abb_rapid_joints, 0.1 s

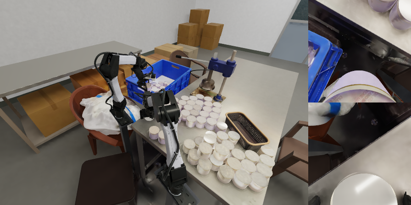R joints 71 123 83 -25 3 5, 165 164 14, 17 38 -91, 91 -41 0, 84. L joints 24 82 63 -64 27 72, 273 338 139, 28 -36 -89, -77 -64 2, 64. Camera -232 -451 732, 46 63 -62, 81 -59 0
T_ROB_R: MoveAbsJ [71.3,123.2,83.1,-25.5,2.9,5.2], vmax, fine, tool0;
T_ROB_R: g_MoveTo 83.9;
T_ROB_L: MoveAbsJ [23.8,82.5,63.4,-63.8,26.8,72.0], vmax, fine, tool0;
T_ROB_L: g_MoveTo 63.6;

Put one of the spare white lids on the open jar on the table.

T_ROB_R: MoveAbsJ [71.3,123.2,83.1,-25.4,2.9,5.2], vmax, fine, tool0;
T_ROB_R: g_MoveTo 78.8;
T_ROB_L: g_MoveTo 57.9;
